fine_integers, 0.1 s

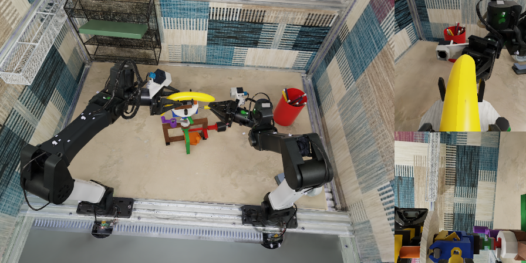R 337 -69 219, 32 95 0, 3 -1 -100, 12. L 305 55 300, 22 -94 -26, -97 -23 -2, 43. Camera -184 -28 946, 49 1 -87, 6 -100 2
33717,-6936,21866,-15612,2269,-2836,1219,30466,5480,29990,15885,-12774,12296,4325

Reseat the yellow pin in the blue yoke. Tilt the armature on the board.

33722,-6907,21855,-15612,2271,-2835,0,30768,5697,30014,16269,-12070,11979,0
